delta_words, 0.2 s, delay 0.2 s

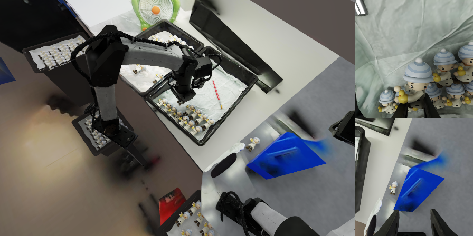R 424 401 154, 24 89 40, 85 1 -53, 42. L 20 646 401, -3 100 -1, 56 1 -83, 21. Camera 715, 0 90 43, 100 0 0

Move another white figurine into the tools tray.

R tipaway 0 close 1 L left 25 up 98 away 54 tipnear 4 ccw 1 close 21
